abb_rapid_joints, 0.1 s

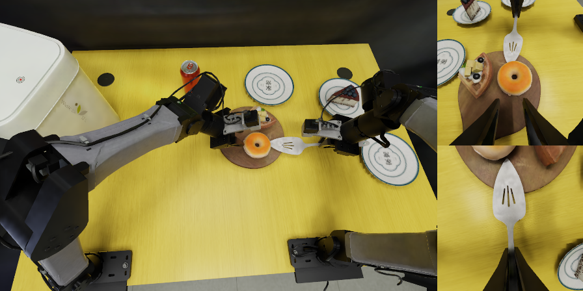R joints -14 93 65 -60 -11 -92, 286 -340 73, 7 20 -98, 98 -21 2, 11. L joints -42 120 87 -22 35 42, 318 -97 77, -4 -73 -69, -100 7 -2, 40. Camera 94 -5 612, 35 -5 -93, -6 -100 3
T_ROB_R: MoveAbsJ [-14.0,93.2,64.8,-59.9,-11.4,-91.6], vmax, fine, tool0;
T_ROB_R: g_MoveTo 10.6;
T_ROB_L: MoveAbsJ [-41.7,120.4,86.7,-21.7,35.1,41.7], vmax, fine, tool0;
T_ROB_L: g_MoveTo 40.2;

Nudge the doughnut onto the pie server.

T_ROB_R: MoveAbsJ [-14.1,92.8,64.7,-59.7,-12.2,-91.7], vmax, fine, tool0;
T_ROB_R: g_MoveTo 0.0;
T_ROB_L: MoveAbsJ [-42.3,123.8,84.9,-18.0,34.6,40.7], vmax, fine, tool0;
T_ROB_L: g_MoveTo 39.5;
